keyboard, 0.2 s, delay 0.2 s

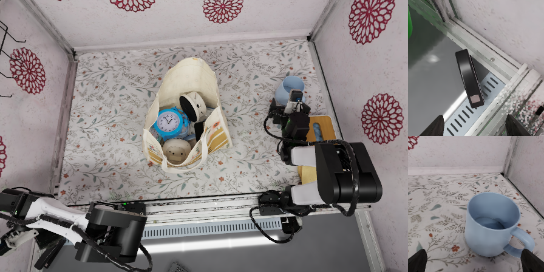R 306 743 399, 13 30 94, 99 -5 -13, 94. L -504 737 -74, -37 78 -51, -71 12 69, 62. Camera 845, -1 94 33, 100 1 0

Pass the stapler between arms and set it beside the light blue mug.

L> f7 s1 k1 q2 j1 x1
